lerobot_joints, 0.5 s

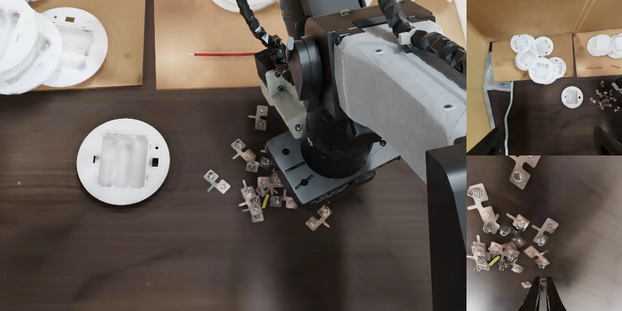R joints 13 94 51 -47 0 -15, 248 -93 24, -2 0 -100, 46 -89 -1, 9. L joints 12 77 99 -83 5 12, 279 197 324, 50 2 -87, 0 -100 -3, 93. Camera -1 -1 712, 38 -1 -93, 0 -100 1
{"right_j1.pos": 12.8, "right_j2.pos": 94.4, "right_j3.pos": 50.7, "right_j4.pos": -47.3, "right_j5.pos": -0.3, "right_j6.pos": -15.1, "right_grip.pos": 9, "left_j1.pos": 12.4, "left_j2.pos": 76.6, "left_j3.pos": 98.8, "left_j4.pos": -82.7, "left_j5.pos": 5.0, "left_j6.pos": 11.8, "left_grip.pos": 100}

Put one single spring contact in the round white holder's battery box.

{"right_j1.pos": 12.8, "right_j2.pos": 92.0, "right_j3.pos": 52.8, "right_j4.pos": -51.6, "right_j5.pos": -0.3, "right_j6.pos": -15.2, "right_grip.pos": 6, "left_j1.pos": 12.4, "left_j2.pos": 76.6, "left_j3.pos": 98.8, "left_j4.pos": -82.7, "left_j5.pos": 5.0, "left_j6.pos": 11.8, "left_grip.pos": 100}
